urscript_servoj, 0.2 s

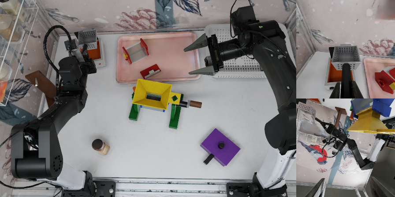R joints 12 114 114 -74 -73 87, 371 -69 316, -11 95 -28, -93 -20 -32, 70. L joints 2 96 52 27 -5 -3, 495 331 198, 95 11 -29, 12 -99 3, 17. Camera -11 7 905, 40 8 -91, 2 -100 -8
servoj([0.2035, 1.9909, 1.9919, -1.2869, -1.2669, 1.5202]) # right
rq_move(66) # right
servoj([0.0375, 1.6710, 0.9008, 0.4790, -0.0843, -0.0607]) # left
rq_move(209) # left

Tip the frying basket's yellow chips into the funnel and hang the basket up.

servoj([0.0350, 1.7215, 0.8983, 0.5700, -0.1681, -0.0572]) # left
rq_move(255) # left
